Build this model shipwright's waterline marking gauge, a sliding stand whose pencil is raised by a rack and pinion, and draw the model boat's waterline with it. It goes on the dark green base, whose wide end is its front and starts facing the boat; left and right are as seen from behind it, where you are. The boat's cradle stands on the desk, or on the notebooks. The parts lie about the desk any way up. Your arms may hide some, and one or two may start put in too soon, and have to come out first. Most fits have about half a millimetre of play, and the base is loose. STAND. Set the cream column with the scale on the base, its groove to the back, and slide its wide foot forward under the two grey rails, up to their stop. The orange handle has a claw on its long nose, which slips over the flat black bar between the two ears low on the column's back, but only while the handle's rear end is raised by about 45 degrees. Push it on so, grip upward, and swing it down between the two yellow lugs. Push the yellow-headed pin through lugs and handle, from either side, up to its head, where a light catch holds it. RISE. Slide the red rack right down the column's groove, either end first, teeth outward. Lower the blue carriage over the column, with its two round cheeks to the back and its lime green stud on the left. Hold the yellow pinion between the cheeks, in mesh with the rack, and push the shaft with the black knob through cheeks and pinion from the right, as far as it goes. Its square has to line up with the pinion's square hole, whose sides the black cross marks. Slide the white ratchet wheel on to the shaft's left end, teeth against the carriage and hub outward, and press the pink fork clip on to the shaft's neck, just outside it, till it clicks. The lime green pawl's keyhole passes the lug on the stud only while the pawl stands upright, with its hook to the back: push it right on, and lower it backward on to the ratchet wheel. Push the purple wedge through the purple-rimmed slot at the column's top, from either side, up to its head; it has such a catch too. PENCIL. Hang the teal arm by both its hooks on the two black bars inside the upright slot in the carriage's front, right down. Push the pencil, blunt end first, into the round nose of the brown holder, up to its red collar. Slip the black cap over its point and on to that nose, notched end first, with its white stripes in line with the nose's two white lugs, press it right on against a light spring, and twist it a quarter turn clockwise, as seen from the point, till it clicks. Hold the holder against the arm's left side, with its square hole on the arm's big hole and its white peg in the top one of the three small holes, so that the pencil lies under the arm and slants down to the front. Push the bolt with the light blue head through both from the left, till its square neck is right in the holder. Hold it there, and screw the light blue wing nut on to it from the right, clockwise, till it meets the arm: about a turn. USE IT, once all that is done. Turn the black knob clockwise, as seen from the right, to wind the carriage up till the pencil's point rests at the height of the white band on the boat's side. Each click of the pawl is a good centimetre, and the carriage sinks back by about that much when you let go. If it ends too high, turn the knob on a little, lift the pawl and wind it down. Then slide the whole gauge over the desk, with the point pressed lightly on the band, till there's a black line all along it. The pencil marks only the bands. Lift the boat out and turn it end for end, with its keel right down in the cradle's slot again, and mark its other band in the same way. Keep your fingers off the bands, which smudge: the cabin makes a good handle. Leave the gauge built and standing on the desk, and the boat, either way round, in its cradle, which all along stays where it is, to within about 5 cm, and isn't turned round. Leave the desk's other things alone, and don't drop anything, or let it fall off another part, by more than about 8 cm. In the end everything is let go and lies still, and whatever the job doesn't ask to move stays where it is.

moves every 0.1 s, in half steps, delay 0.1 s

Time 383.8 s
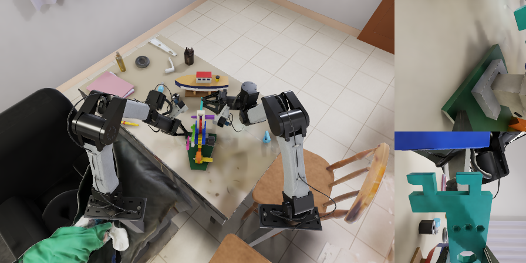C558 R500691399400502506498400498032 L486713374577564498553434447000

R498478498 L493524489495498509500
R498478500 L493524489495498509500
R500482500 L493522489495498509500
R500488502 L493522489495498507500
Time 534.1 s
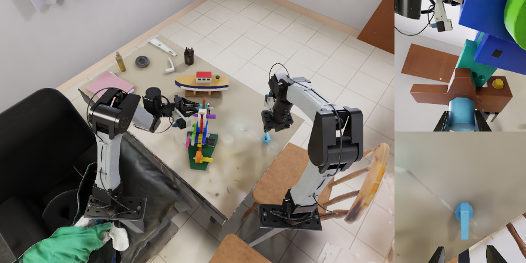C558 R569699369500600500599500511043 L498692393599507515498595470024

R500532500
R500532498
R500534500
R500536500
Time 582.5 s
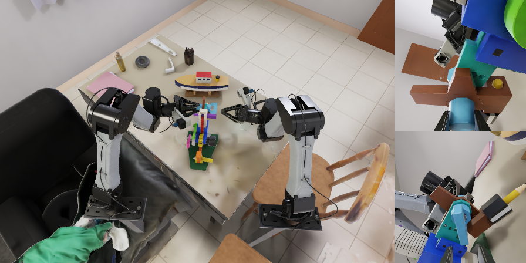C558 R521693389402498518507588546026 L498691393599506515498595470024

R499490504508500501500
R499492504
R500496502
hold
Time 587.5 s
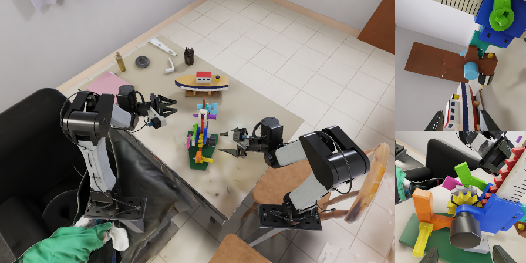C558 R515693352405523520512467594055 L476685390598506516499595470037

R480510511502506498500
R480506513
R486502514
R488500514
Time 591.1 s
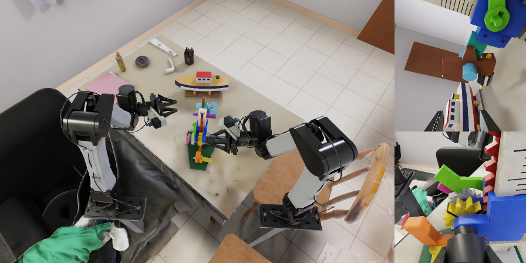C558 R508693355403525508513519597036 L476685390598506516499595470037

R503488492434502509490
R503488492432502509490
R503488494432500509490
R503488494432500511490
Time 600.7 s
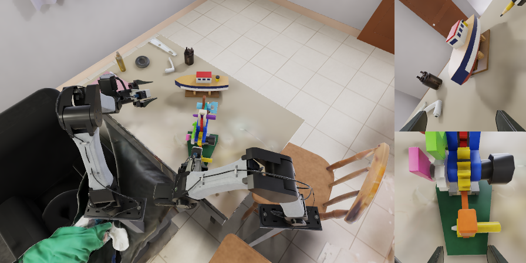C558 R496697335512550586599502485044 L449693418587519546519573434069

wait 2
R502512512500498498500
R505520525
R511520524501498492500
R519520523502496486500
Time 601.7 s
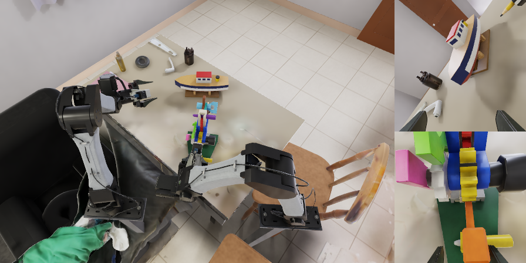C558 R496701341512549586599504484044 L449693418587519546519573434069

R513512510499496492500
R514514512499496492500
R514514512499498492500
R513512510499498492500
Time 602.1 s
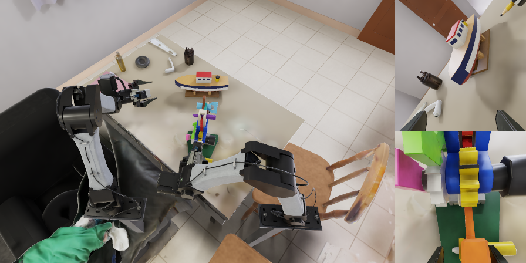C558 R496702344512549586599503485044 L449693418587519546519573434069

R512510504499496492500
R512510500499496492500
R512510498499496492500
R510508497
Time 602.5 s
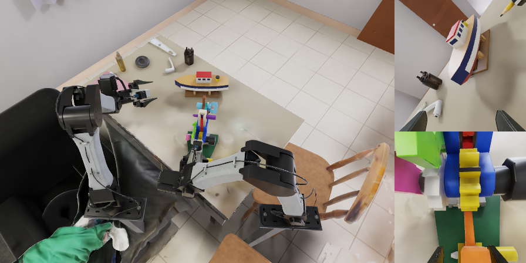C558 R496702344512549586599502485044 L449693418587519546519573434069

R510506497
R510506497
R506504499
hold
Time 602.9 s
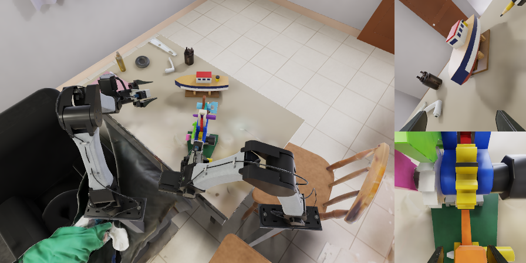C558 R497703344512549586599500486044 L449693418587519546519573434069

hold
hold
hold
hold
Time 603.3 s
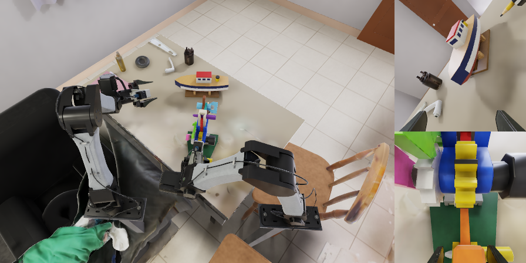C558 R498704344512549586599499486044 L449693418587519546519573434069

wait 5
R500496500500500502460
R500496500500500502460
R500496500500500502481
R500496500500500502483
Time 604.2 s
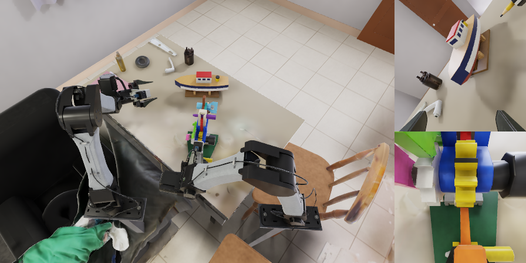C558 R498704344512549586599499486018 L449693418587519546519573434069

R500496500500500502483
R500496500500500500483
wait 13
R472498514500496502490
R444500529500492500490
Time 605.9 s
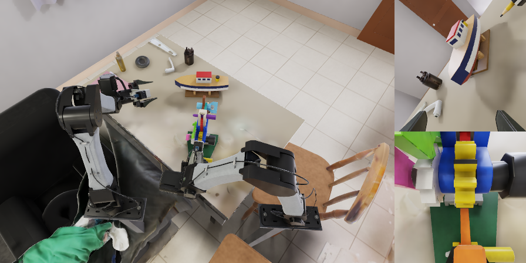C558 R498704344512549586599499487018 L449693418587519546519573434069

R439502532500492500490
R422502540502488498490
R416502539503486494490
R422502536503486494490
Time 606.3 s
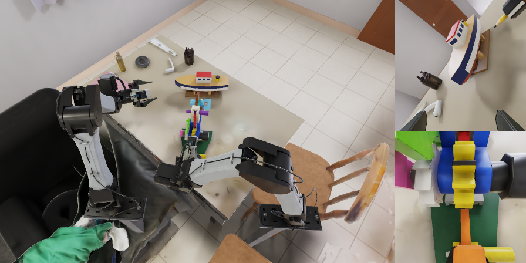C558 R489703350508551586599501490018 L449693418587519546519573434069

R425502534503488494490
R431502531503488494490
R435502531505490497490
R444502527502490498490
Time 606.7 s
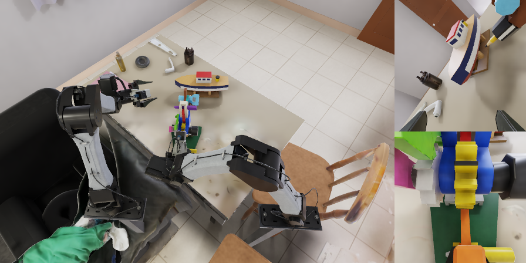C558 R480703355504551586600500495018 L449693418587519546519573434069

R458502526502492498490
R468502528502494498490
R474502529504494499490
R477502523
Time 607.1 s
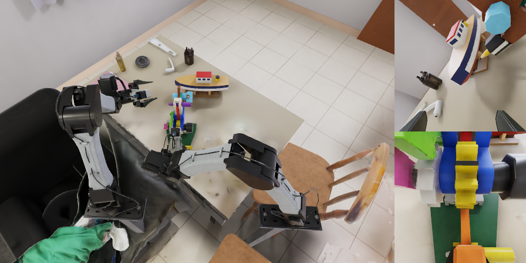C558 R477703358501551586600500498018 L449693418587519546519573434069

R485504522
R491504521
R494504525
R500504526
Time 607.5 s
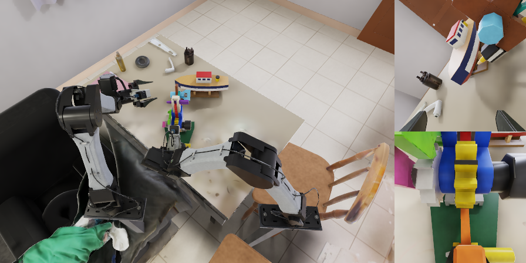C558 R476703360500551586600500500018 L449693418587519546519573434069

R503504523
R504506517505504497490
R506506513505504497490
R504504513506504499490
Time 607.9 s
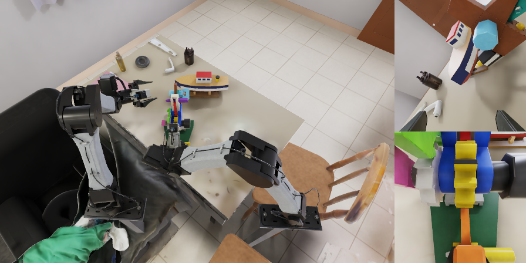C558 R475703361499552586600500501018 L449693418587519546519573434069

R504504513506504499490
R504506513506504497490
R506506513505504497490
R507504511505504497490
R505504509504504499490
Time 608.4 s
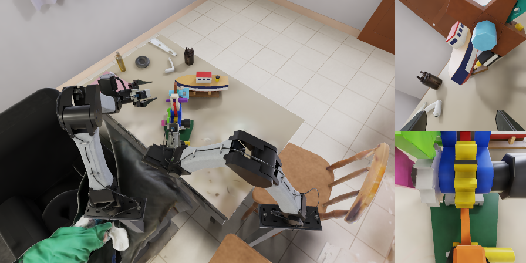C558 R475703362499551586600500501018 L449693418587519546519573434069

R505502509
R505500507
R503500505
R503500505
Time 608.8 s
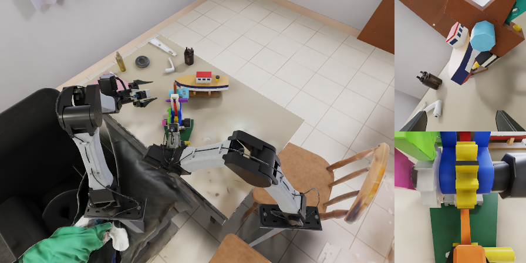C558 R476704362500550587600500500018 L449693418587519546519573434069

R503500505
R504500503
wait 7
R501500504
R503500508
R502500512500502500490
R504500515
R502498514
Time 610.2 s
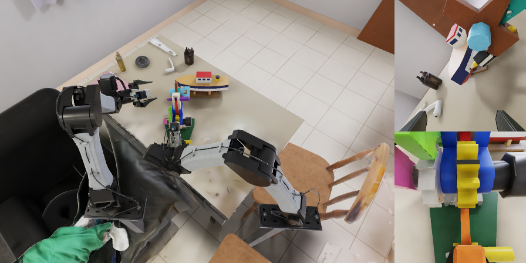C558 R477704364501549587600500498018 L449693418587519546519573434069

R500498512498502500490
R498498512
R496498512
R497498508
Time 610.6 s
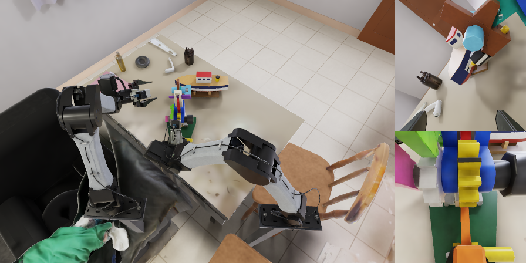C558 R477704366503549587600499497018 L449693418587519546519573434069

R497498508
R495498507
R495498505
R495498505
R497498506
R495498505
R495498505
R495498505
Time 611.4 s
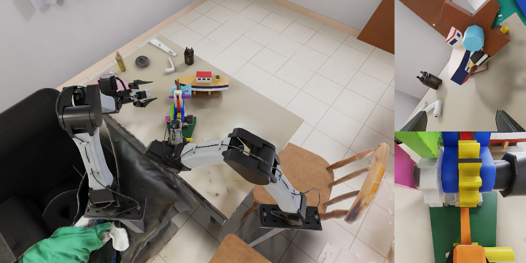C558 R477704366503549587600499497018 L449693418587519546519573434069

R495498505
R495498505
R495498505
R495498505
R504498503
R510500499500500500490
R516500500
R522500501
R528500500498500502490
R532498500
R538498499
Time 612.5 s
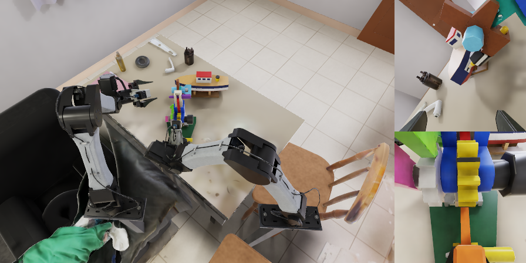C558 R478704366502549587600501498018 L449693418587519546519573434069

R542498500
R547498498
R547498496
R549498495
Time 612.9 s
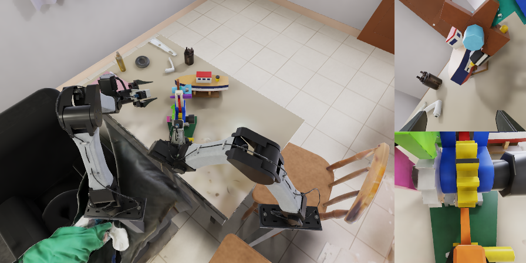C558 R480703366500549587600500500018 L449693418587519546519573434069

R549498495
R551500493
R551498493
R553500493498506498490
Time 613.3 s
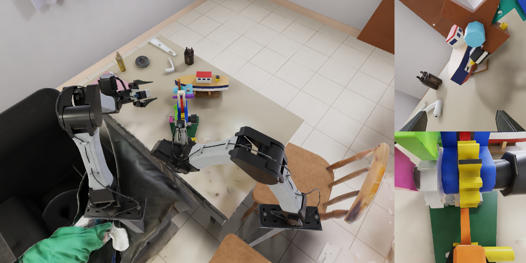C558 R482703366499550587600500501018 L449693418587519546519573434069

R553500493498506500490
R553500493500506500490
R555498494500508498490
R555500494500508498490
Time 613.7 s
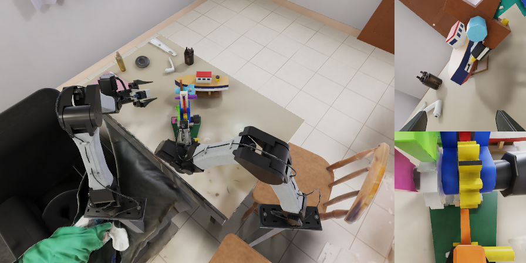C558 R485704365499550586600500502018 L449693418587519546519573434069

R555498494500510500490
R557500494500510498490
R559498494500510500490
R559498494500510500490
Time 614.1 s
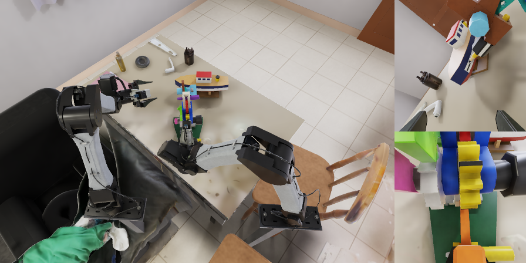C558 R487704365498551586600500502018 L449693418587519546519573434069

R559498496500510498490
R557498496502510500490
R559498496502510500490
R561498496502510498490
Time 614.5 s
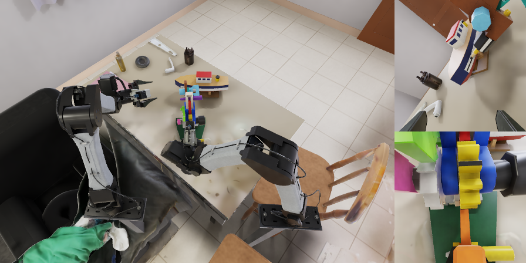C558 R490704364498551586600500502018 L449693418587519546519573434069

R561498498502510498490
R561498498502510498490
R561498498502510498490
R563498499502512498490
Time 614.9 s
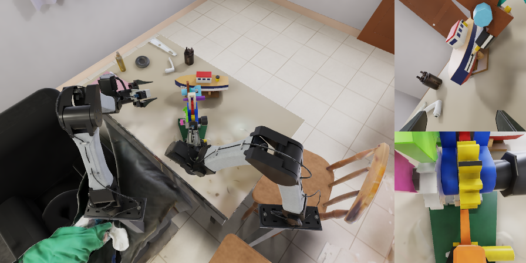C558 R493704364497551586600500503018 L449693418587519546519573434069

R563498499502512498490
R559498500502512498490
R559498500502512498490
R561498500502512500490
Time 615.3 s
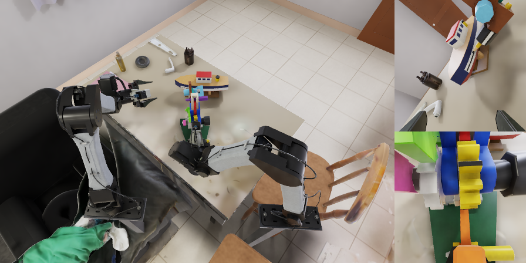C558 R495704363497551586600500504018 L449693418587519546519573434069

R556498502502512500490
R558498502504514499490
R561498500504514499490
R558498502504514499490
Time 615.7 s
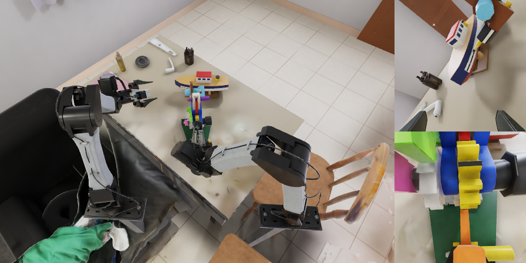C558 R497704363496552586600500504018 L449693418587519546519573434069

R554498501504514499490
R550498503504514499490
R550498503504514499490
R550498503504514499490
R550498503504514499490
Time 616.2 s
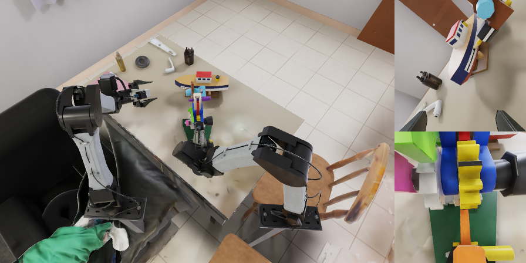C558 R498704363497552586600500504018 L449693418587519546519573434069

R542498504504514499490
R532498504504512501490
R527498506504512501490
R527498506504512501490
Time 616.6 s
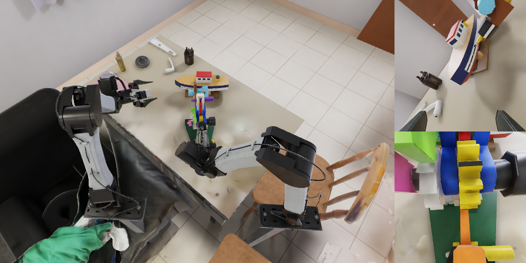C558 R500704363497552585600500503018 L449693418587519546519573434069

R527498506504512501490
R527498506504512501490
R527498506504512501490
R527498506504512501490
R527498506504512501490
R527498506504512501490
R527498506504512501490
R527498506504512501490
R518498502502506500490
R510500499500502500490
R516500500
R522500499500506498490
R526500500502506498490
R530498500502508500490
R536498501502510498490
R536498503502510498490
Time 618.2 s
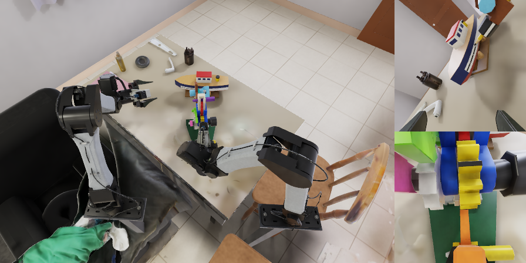C558 R502704363498552585600500503018 L449693418587519546519573434069

R536496503504510501490
R538496503504512501490
R538496505504510501490
R536496505504510501490
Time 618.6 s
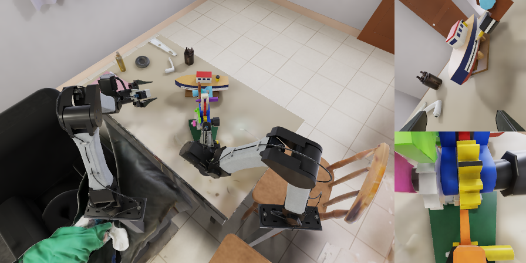C558 R504704362498552585600500502018 L449693418587519546519573434069

R538496505504510499490
R538496505504508499490
R540496505504508501490
R540496505504508499490
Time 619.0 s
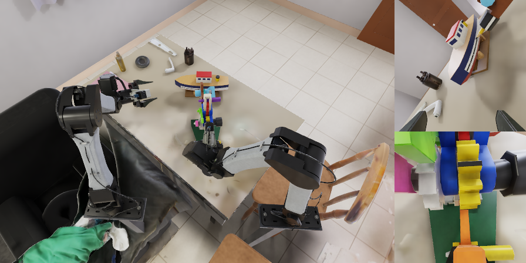C558 R507704362498552585600500502018 L449693418587519546519573434069

R538496505504508499490
R536496505504508499490
R538496505504508499490
R538496505504508499490
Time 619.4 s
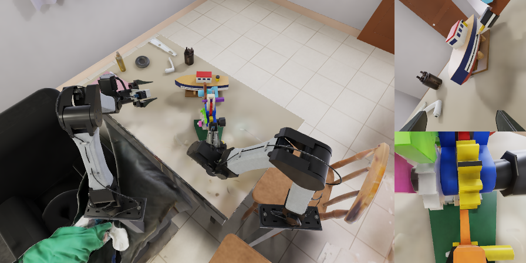C558 R511704362499552585600500502018 L449693418587519546519573434069

R538496505504508499490
R536496505504508499490
R536496505504508499490
R537496507504508499490
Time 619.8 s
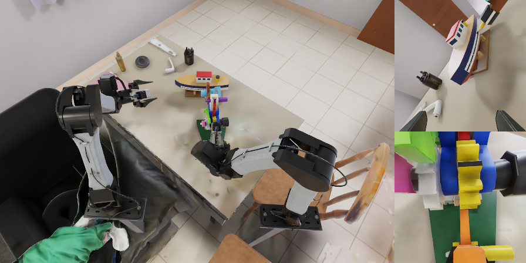C558 R513704362498553585600500502018 L449693418587519546519573434069

R537496507504508499490
R537496507504508499490
R537496507504510499490
R537496507504510499490
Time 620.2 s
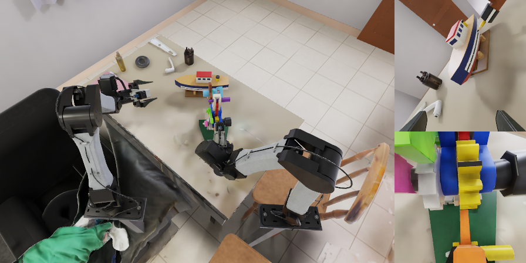C558 R516704362498553585600500503018 L449693418587519546519573434069

R539496507506510499490
R541496508506510499490
R541496508504510499490
R539496507504510499490
